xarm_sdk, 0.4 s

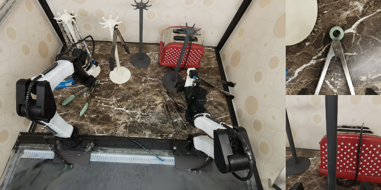R 341 -246 200, 99 16 0, 16 -99 0, 68. L 330 282 84, 21 -1 -98, -46 -88 -9, 68. Camera -158 -40 862, 48 0 -88, 4 -100 2
right.set_servo_cartesian([340.8, -245.6, 200.1, -95.9, -89.8, -74.6])
right.set_gripper_position(636)
left.set_servo_cartesian([330.5, 281.6, 84.3, -174.7, -11.1, -28.7])
left.set_gripper_position(633)

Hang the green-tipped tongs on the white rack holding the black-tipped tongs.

right.set_servo_cartesian([340.7, -245.6, 200.0, -83.8, -89.8, -86.8])
right.set_gripper_position(639)
left.set_servo_cartesian([328.7, 287.3, 79.4, -176.3, -9.5, -28.8])
left.set_gripper_position(622)
